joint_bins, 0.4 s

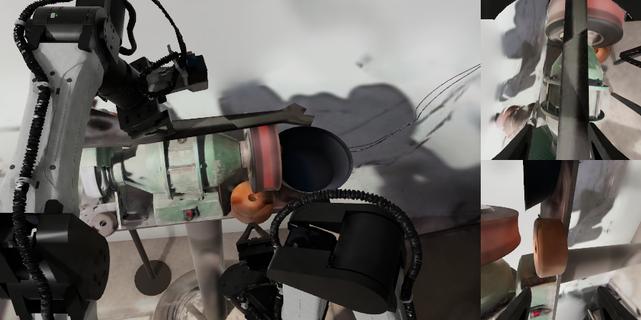R joints 54 113 17 60 55 113, 286 -63 21, 93 -12 -34, -35 -10 -93, 64. L joints -12 115 129 -83 20 73, 417 69 272, 26 -41 -87, -96 -8 -25, 59. Camera -74 43 765, 60 -12 -79, -20 -98 0

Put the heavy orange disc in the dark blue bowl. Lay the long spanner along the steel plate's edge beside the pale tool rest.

124 148 133 154 127 124 173 128 129 130 126 129 128 160
